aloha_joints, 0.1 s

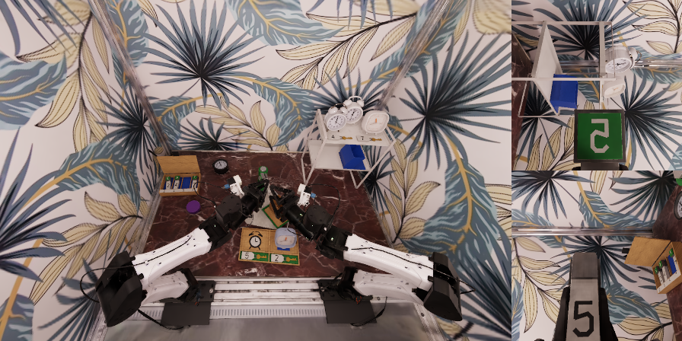R joints 58 63 41 21 19 89, 258 -12 308, 78 62 -5, -3 -4 -100, 60. L joints -49 68 43 26 -11 -90, 292 13 316, 78 -63 0, 0 1 100, 20. Camera -94 68 887, 62 -3 -79, -1 -100 3
[-0.862, 1.182, 0.747, 0.462, -0.191, -1.564, 0.22, 1.007, 1.105, 0.716, 0.358, 0.331, 1.554, 0.66]

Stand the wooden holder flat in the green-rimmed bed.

[-0.862, 1.182, 0.747, 0.462, -0.191, -1.564, 0.07, 0.996, 1.133, 0.735, 0.396, 0.311, 1.535, 0.65]
